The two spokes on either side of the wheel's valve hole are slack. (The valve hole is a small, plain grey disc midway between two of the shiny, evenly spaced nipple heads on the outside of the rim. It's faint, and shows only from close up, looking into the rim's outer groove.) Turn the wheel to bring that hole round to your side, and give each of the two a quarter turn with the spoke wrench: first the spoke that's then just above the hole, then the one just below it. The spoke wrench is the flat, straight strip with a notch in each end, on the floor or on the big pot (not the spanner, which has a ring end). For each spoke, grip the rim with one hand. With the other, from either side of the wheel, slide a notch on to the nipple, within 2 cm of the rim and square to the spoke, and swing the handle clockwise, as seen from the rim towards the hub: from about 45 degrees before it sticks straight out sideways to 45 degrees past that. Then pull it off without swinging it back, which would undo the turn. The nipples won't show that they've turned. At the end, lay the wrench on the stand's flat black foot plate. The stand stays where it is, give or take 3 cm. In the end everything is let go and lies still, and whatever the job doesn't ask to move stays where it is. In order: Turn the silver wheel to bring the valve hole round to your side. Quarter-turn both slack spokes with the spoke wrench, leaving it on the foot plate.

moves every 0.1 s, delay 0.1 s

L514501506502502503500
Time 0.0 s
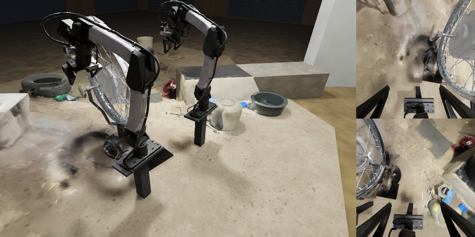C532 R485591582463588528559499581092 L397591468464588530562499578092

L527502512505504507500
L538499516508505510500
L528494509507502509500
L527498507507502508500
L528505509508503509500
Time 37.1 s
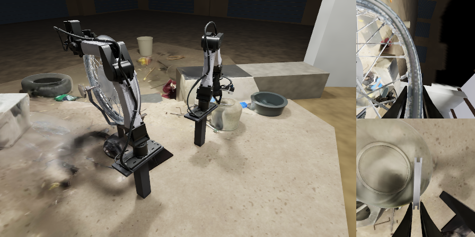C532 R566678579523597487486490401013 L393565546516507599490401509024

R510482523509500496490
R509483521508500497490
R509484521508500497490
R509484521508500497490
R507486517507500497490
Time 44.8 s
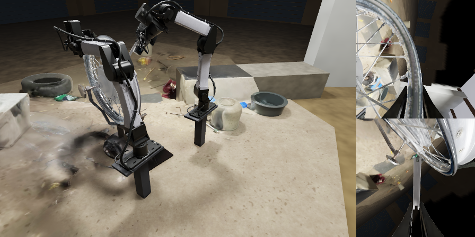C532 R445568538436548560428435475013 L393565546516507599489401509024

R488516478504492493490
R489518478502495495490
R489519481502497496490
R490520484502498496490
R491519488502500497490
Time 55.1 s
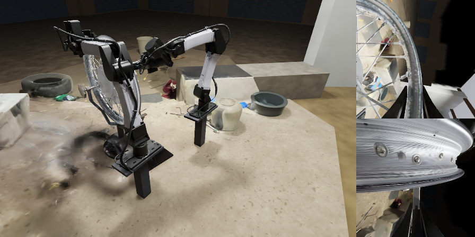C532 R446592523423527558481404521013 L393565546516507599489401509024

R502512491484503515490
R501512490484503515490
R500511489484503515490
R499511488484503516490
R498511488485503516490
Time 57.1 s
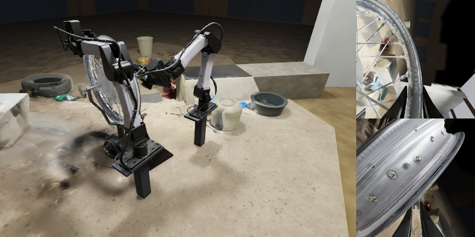C532 R445605516425512565538427557013 L393565546516507599489401509024

R497496497
R498496497
R498496497
R498496498
R498496498
R498496498
R498496498
R498496498
R498496498
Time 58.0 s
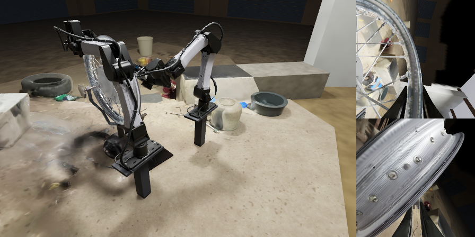C532 R445605516425512565538427557013 L393565546516507599489401509024

R498497498
R498497498
R500499500
R501502501
R501502501
R503505503
R505507504
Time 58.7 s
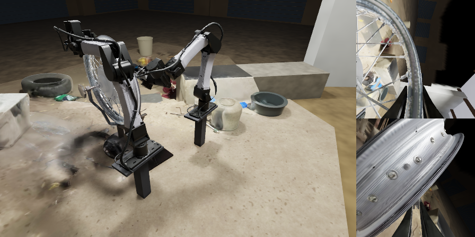C532 R445605516425511565538426556013 L393565546515507599489401509024

R506508504
R508509506
R510511507
R510511507
R510511507
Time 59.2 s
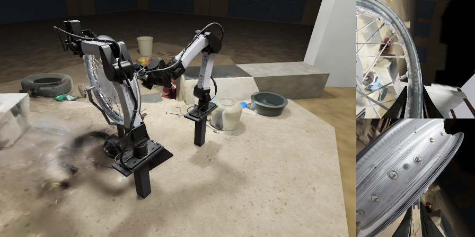C532 R445605516423512563537429560013 L393565546515507599489401509024

R509511508
R509511508
R509511508
R509511508
R508510508502502498490
R506508507502503499490
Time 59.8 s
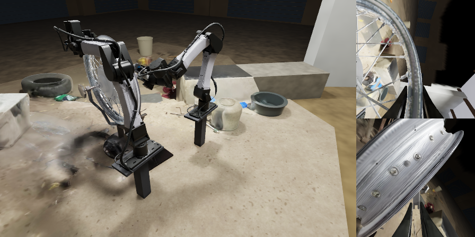C532 R447606516422513562537429560013 L393565546515507599489401509024

R504505505
R503502504
R502500504
R501500503
R501500502
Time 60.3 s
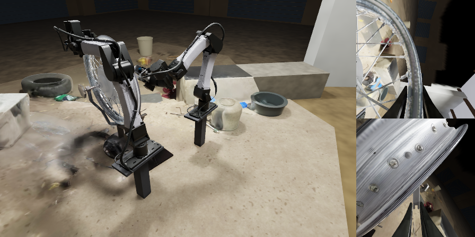C532 R448608517423512563537428559012 L393565546515507599489401509024

hold
hold
hold
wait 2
R503506504
R506512509
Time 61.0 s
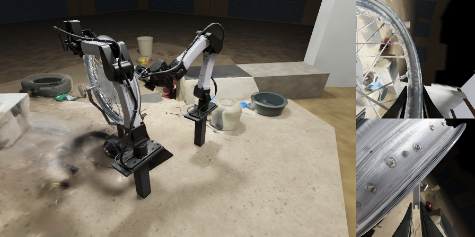C532 R448608518424512564538428558012 L393565546515507599489401509024

R508506513503495494490
R509495515506490489490
R507486515509487485490
R504486512510484482490
R500490508512482480490
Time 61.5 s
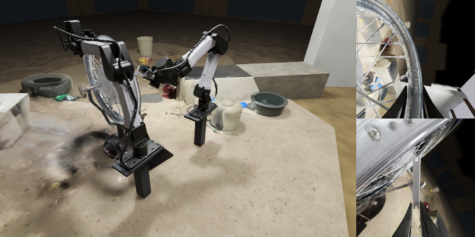C532 R453608524422516560527422556012 L393565546515507599489401509024

R497489505511481480490
R495484502511480481490
R492478500509480483490
R490473498509480484490
R489473498509479484490
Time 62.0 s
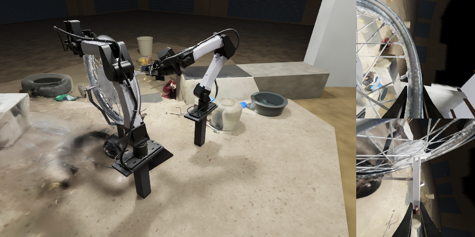C532 R455606531420532550493411545012 L393565546515507599489401509024

R487474496509479484490
R486473495509478484490
R484474493509478485490
R482477493509478484490
R481480491510478483490
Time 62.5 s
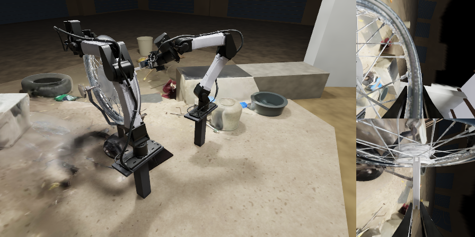C532 R452599534421546540464412531012 L393565546515507599489401509024

R480479491510478484490
R479479490509478484490
R478479490509479485490
R477480489509479485490
R477482489509479485490
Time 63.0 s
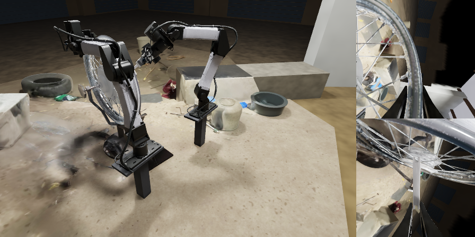C532 R446593534430564531435424508012 L393565546515507599489401509024

R476484489509479485490
R475485488509479486490
R475487488509480487490
R477490488507482488490
R481492490506485491490
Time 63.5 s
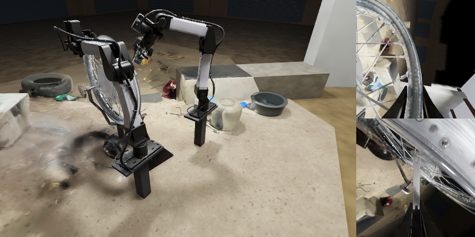C532 R440589532440575527421441487012 L393565546515507599489401509024

R487494490503489496490
R493495489501492499490
R496495489499495500490
R496496487499496501490
R495497484499496501490
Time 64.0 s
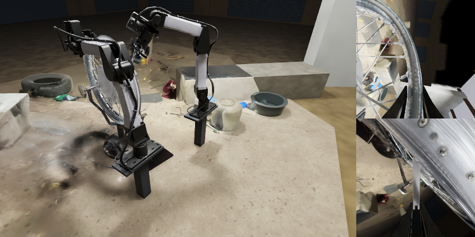C532 R438588530443578526418447479012 L393565546515507599489401509024

R496498485499496500490
R495498490
R495498493
R494497495
R495497495
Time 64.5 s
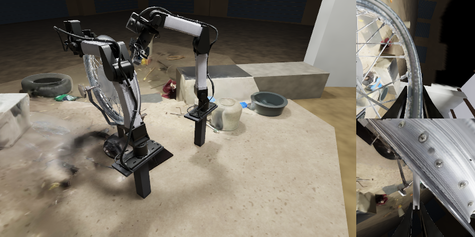C532 R438589527443578525418447477012 L393565546515507599489401509024

R495497495
R495497495
R495497495
R497498496
R499500497
R500500498
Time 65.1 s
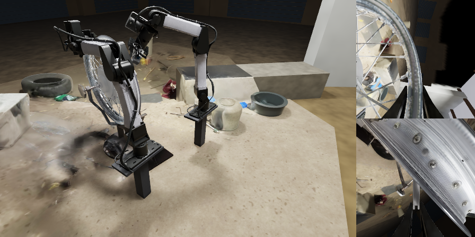C532 R437588527442577525419446477012 L393565546515507599489401509024

hold
R500501497
R500503496
R499503495
R499505496
R499505497
R499506497
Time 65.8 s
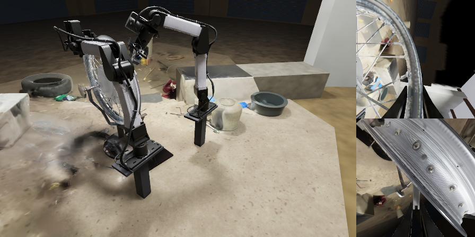C532 R437588525441578523419446475012 L393565546515507599489401509024

R498507498
R498507498
R499507500
R499508500
R499508501
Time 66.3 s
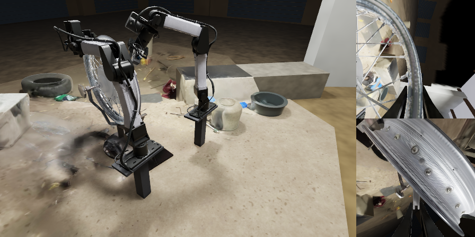C532 R437588524441577523420446476012 L393565546515507599489401509024

R499507501
R500506501
R500504501
R500502501
hold
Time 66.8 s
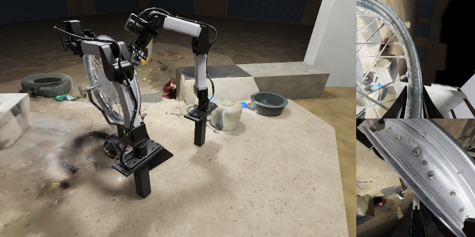C532 R436589524442578523419446476012 L393565546515507599489401509024

hold
hold
R500501499
R500502497
R499503496
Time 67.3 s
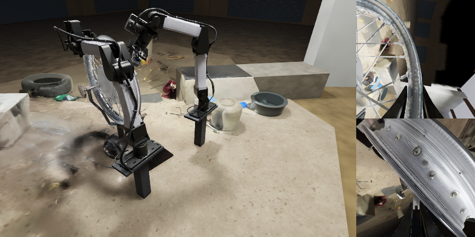C532 R436590523442578523419447476012 L393565546515507599489401509024

R499502497
R499502498
R499502498
R500502498
R500502498
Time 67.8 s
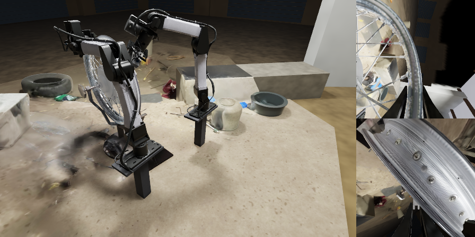C532 R436590522442578523419446476012 L393565546515507599489401509024

R500502499
hold
hold
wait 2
R503503500496504503490
R507506500492509507490
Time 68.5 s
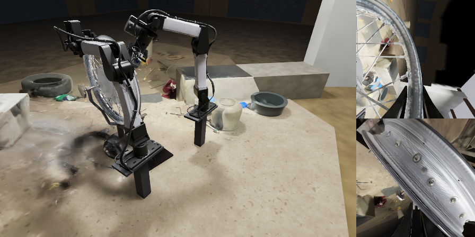C532 R436591522442578524419446477012 L393565546515507599489401509024

R512506500488512509490
R515505498486513510490
R516503497485513511490
R515504496484514511490
R515504495484514511490
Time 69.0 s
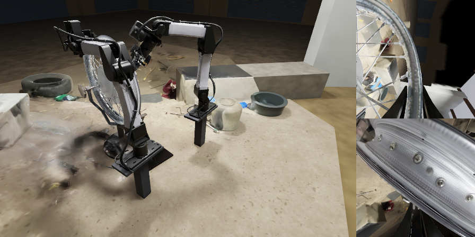C532 R439596523436572525425434499012 L393565546516507599489401509024

R515504495484514511490
R514504494484513511490
R513504494484513511490
R512505493484513511490
R512505492484513511490
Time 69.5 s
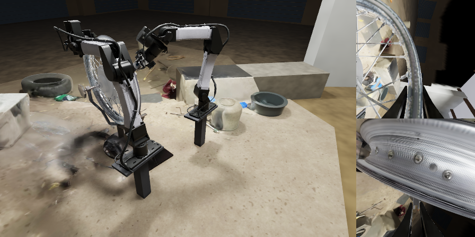C532 R443600522430566527438425524012 L393565546516507599489401509024

R511505492484513511490
R511505491483513511490
R510505490483513511490
R510505490483513511490
R509504489484512512490
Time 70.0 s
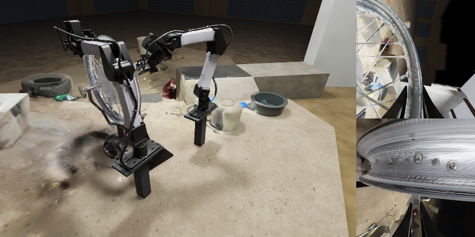C532 R446603520427561530454423544012 L393565546516507599489401509024

R508504489484512512490
R507503488484512512490
R507503487483512512490
R506503487483513512490
R505503486483513512490
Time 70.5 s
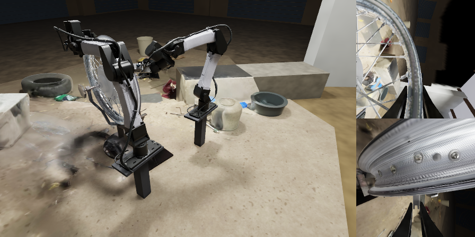C532 R448607517424555535474426562012 L393565546516507599489401509024

R503503486483513512490
R502504486483513512490
R500504487484513512490
R499503488486511511490
R499502490487510510490
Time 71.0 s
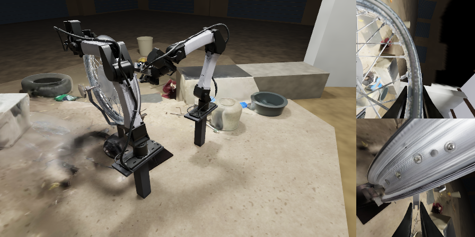C532 R449610513423551539496435576012 L393565546516507599489401509024

R499501490488509509490
R498500490489509509490
R498500490489509509490
R498498493491507507490
R498496495494504505490
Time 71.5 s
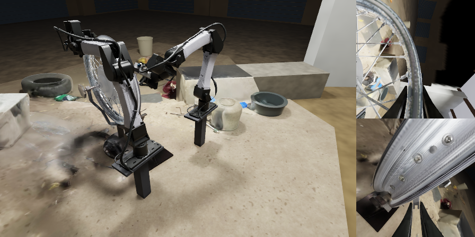C532 R449613509423548543513446583012 L393565546516507599489401509024

R498494497496502503490
R498494498
R498493498
R498493498
R498493498
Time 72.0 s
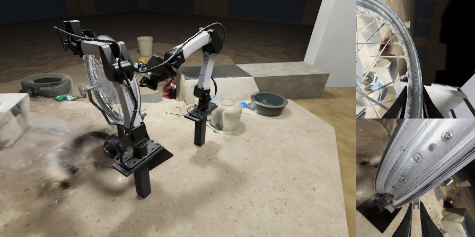C532 R449613509423548543515448584012 L393565546516507599489401509024

R498493499
R499494499
R499494499
R499494499
R499494499
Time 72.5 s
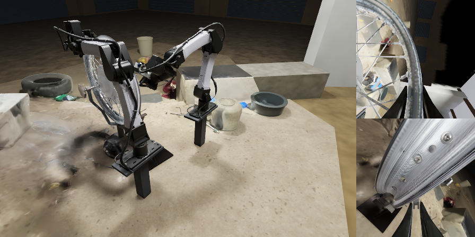C532 R449613509423548543514448584012 L393565546516507599489401509024

R499495499
R499495499
R499495499
R499495499
R499495500
R499495500
R499496500
R499496500
R499496500
R499496500
R499496500
R499496500
R499496500
R499496500
R501500500
R503503501
R503503501
R505505502
R507507503
R508508504
R510510505
R512511506
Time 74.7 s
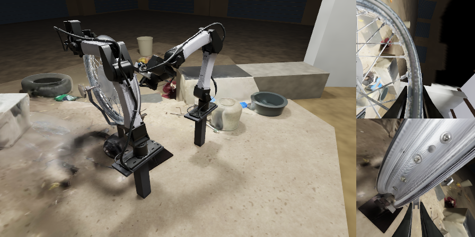C532 R449613508423548542515450585012 L393565546516507599489401509024

R512512507
R511513507503500498490
R511513507503500498490
R511513507503500497490
R511513507503500497490
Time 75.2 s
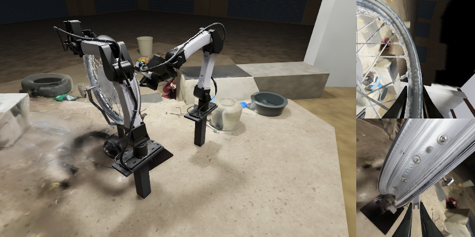C532 R449613508422547541516451586012 L393565546516507599489401509024

R511512507503500497490
R510513507503500497490
R510513507503500497490
R510513507504500496490
R509513507504500495490
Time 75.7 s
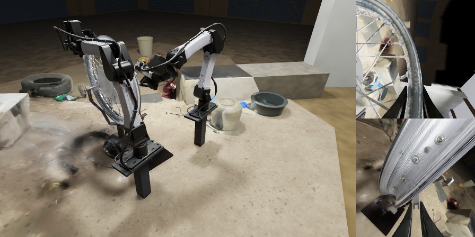C532 R450612508421546540517453587012 L393565546516507599489401509024

R509513507504501495490
R509513507504501495490
R509513507504501495490
R508513507504501496490
R508513507504500496490
R508514508504500495490
R507514509504501495490
R507514510504501495490
R507515510504501495490
R507515510504501495490
R507515510504501495490
R507515510504501495490
R507515510504501495490
R507515510504501495490
R507515510504501495490
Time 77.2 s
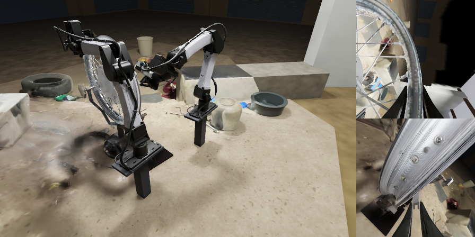C532 R450612508420545540516453586012 L393565546516507599489401509024

R507515510504501495490
R507515510504501495490
R507515510504501495490
R506515510504501495490
R506515510504501495490
R507515510504501495490
R507515510504501495490
R506514510504501495490
R505513509504501495490
R502511506503501496490
R500511501501500496490
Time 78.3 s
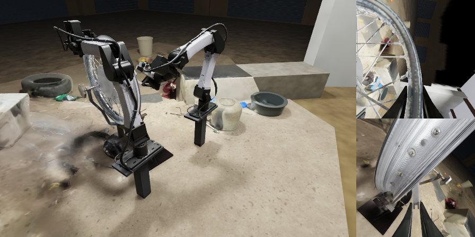C532 R452613510421545541516450585012 L393565546516507599489401509024

R499510500501500497490
R499509499500499497490
R498507498500499497490
R498505497
R499503497
